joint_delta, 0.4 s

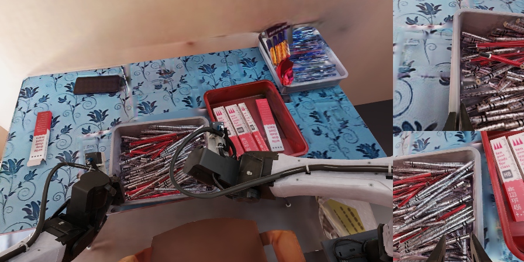R joints 62 115 86 -32 32 61, 303 -16 108, 65 12 -75, -5 -98 -20, 29. L joints -33 85 28 14 -18 -23, 325 252 56, 76 -12 -64, -7 -99 10, 3. Camera 44 63 709, 51 -10 -86, -19 -98 0

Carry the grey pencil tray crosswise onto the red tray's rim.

R500500500500500500499 L538478480505526517497
